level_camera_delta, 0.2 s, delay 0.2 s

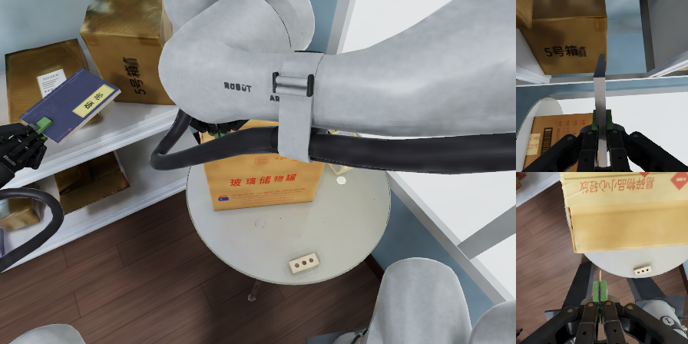R -64 480 389, -1 100 4, 100 1 8, 4. L -458 558 480, 54 -3 84, 0 -100 -3, 12. Camera 838, 1 84 55, 100 -1 0

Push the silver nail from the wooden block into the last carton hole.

R461506528498495498496 L521482505497537501488
